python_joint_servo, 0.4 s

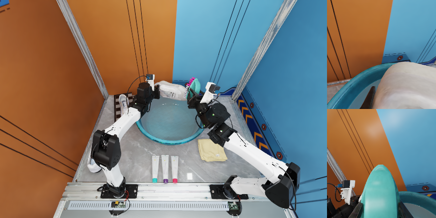R joints 40 73 66 20 23 19, 365 -84 437, 94 28 19, 33 -86 -39, 44. L joints -21 100 87 4 -1 -9, 528 107 317, 92 -33 -20, -31 -94 13, 15. Camera -124 57 882, 64 1 -77, 1 -100 0
right.servo_j([0.695, 1.272, 1.160, 0.342, 0.395, 0.326])
right.gripper.move(0.044)
left.servo_j([-0.371, 1.741, 1.527, 0.066, -0.024, -0.156])
left.gripper.move(0.015)

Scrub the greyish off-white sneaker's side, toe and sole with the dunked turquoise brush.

right.servo_j([0.606, 1.090, 1.096, 0.122, 0.163, 0.502])
right.gripper.move(0.034)
left.servo_j([-0.329, 1.794, 1.446, 0.357, 0.240, -0.143])
left.gripper.move(0.000)
